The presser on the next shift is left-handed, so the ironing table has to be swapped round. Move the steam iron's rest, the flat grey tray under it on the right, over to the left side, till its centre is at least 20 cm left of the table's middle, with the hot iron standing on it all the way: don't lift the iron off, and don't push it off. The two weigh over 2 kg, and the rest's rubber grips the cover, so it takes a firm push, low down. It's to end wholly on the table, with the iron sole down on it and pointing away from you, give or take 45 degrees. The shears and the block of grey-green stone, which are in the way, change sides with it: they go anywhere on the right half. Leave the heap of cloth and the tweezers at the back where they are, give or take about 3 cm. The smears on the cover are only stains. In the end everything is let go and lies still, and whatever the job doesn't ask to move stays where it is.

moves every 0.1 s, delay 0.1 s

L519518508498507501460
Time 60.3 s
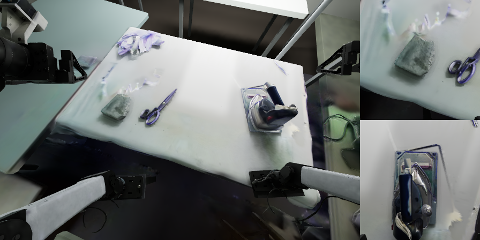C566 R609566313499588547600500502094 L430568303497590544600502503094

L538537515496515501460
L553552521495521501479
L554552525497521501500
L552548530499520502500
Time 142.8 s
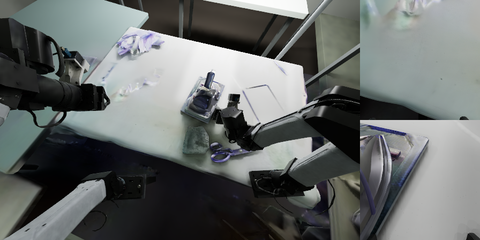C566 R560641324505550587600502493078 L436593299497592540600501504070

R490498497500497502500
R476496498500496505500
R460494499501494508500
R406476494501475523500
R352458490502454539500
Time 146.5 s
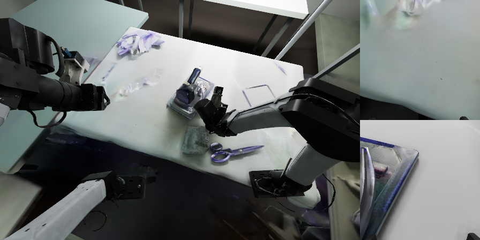C566 R547641332519549585598499478078 L436593299497592540600501504070

R358460503503458546500
R338452503503453551500
R318443502504448555500
R500500500500500500500
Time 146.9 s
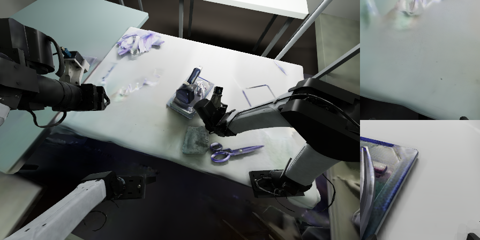C566 R546641332519549585598499478078 L436593299497592540600501504070

R500500500500500500500
R497500499
R493500498500498502500
R479500501500494507500
R464500503501491511500
R409481501502474529500
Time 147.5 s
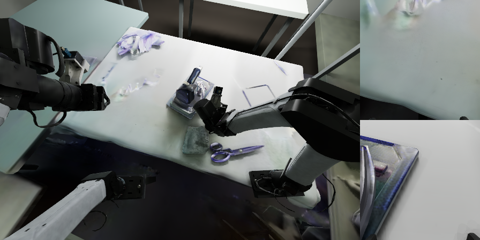C566 R546641332519550585598499478078 L436593299497592540600501504070

R353462499503457547500
R333454499502452552500
R314445498503447557500
R500500500500500500500
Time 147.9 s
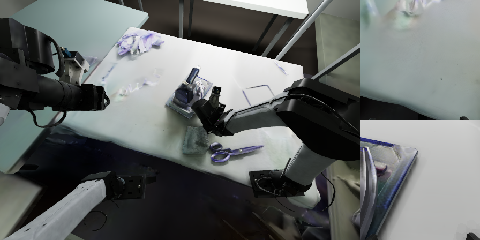C566 R545641333519549585598500478077 L436593299497592540600501504070

R500500500500500500500
R497500499
R494500498
R479500501499493506500
R464499503499488510500
R408481500500471528500
R353462497501454545500
R333454496502449550500
R313446495502444554500
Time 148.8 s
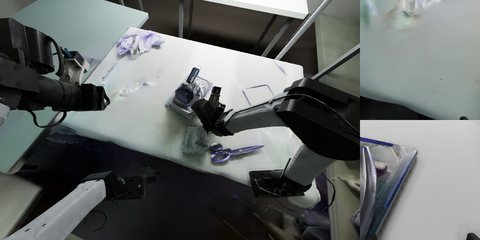C566 R544641333518549585598501478077 L436593299497592540600501504070

R343460502501456542500
R500500500500500500500
R500500500
R493497498
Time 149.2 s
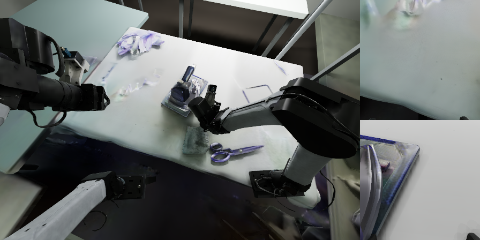C566 R539641335514550586598504482078 L436593299497592540600501504070

R491498497
R476497499500494503500
R461497500500489505500
R404480494500472522500
R349463487500453540500
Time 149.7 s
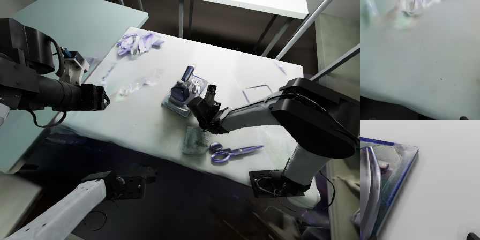C566 R539641335515549586598504480078 L436593299497592540600501504070

R329455485500448545500
R311448482501443549500
R500500500500500500500
R500500500500500500500
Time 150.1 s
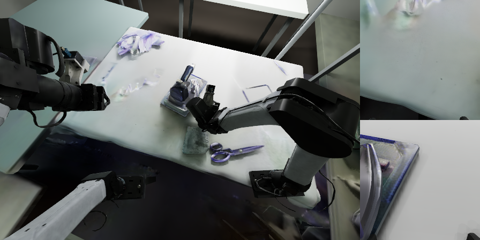C566 R537641335515550586598503481078 L436593299497592540600501504070

R496500499
R492500498
R479499500499494504500
R464498501499490506500
R408481495500473524500
R353463490501456542500
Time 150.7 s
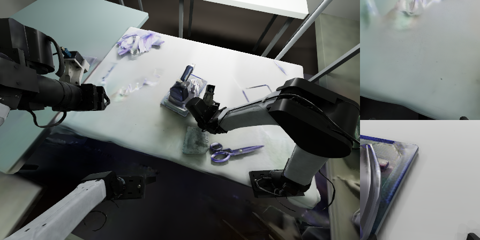C566 R537641335516549586598503480078 L436593299497592540600501504070

R333456488500450547500
R314448486501445551500
R500500500500500500500
R500500500500500500500
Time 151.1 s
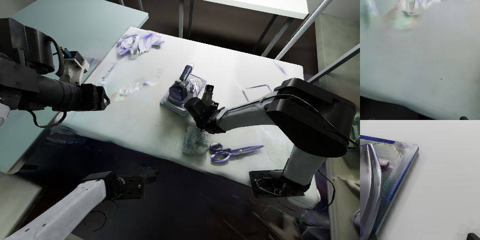C566 R536641335516549586598503480078 L436593299497592540600501504070

R497500499
R493500498
R494500499
R479499500499493504500
R464498501499488507500
R408481496499471525500
R353463489500455543500
R333456487500450547500
